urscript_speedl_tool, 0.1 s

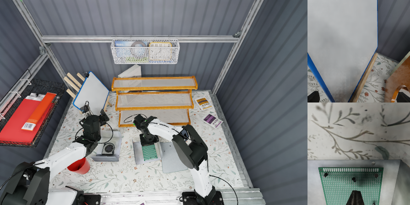R -17 852 374, -1 100 5, 98 0 21, 0. L -329 689 477, -31 28 91, 90 -21 38, 92. Camera 880, 1 77 64, 100 -1 0

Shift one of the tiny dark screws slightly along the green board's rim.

speedl(in_tool([0.022, -0.002, 0.001, 0.00, 0.00, 0.00]), a=5) # right
rq_move(255) # right
speedl(in_tool([0.000, 0.000, 0.000, 0.00, 0.00, 0.00]), a=5) # left
rq_move(0) # left
